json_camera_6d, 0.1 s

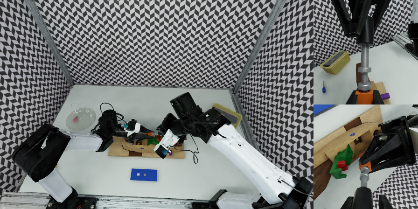R 23 107 654, -52 26 81, -71 -65 -25, 31. L -27 130 717, 99 12 -3, -12 92 -38, 18. Camera 817, 1 -65 -76
{"right": {"position": [0.023, 0.107, 0.654], "rotation": [-0.462, 0.710, -0.532, -0.715, -0.653, -0.250], "gripper": 0.031}, "left": {"position": [-0.027, 0.130, 0.717], "rotation": [0.014, -0.381, -0.925, -0.119, 0.917, -0.380], "gripper": 0.018}}

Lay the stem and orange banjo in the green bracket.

{"right": {"position": [0.021, 0.112, 0.653], "rotation": [-0.465, 0.703, -0.538, -0.712, -0.658, -0.246], "gripper": 0.027}, "left": {"position": [-0.027, 0.130, 0.717], "rotation": [0.015, -0.382, -0.924, -0.119, 0.917, -0.381], "gripper": 0.000}}
